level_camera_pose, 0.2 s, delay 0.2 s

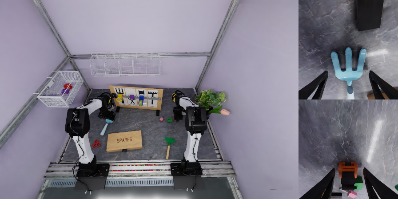R 227 868 508, -1 100 0, 0 0 -100, 63. L -352 866 497, -1 100 2, 97 1 -26, 92. Camera 886, -1 77 63, 100 1 0
R557717377499600500500500400063 L412716374499600502597501474092

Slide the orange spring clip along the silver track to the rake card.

R557717377499600500500500400041 L412718374500600500597500475091
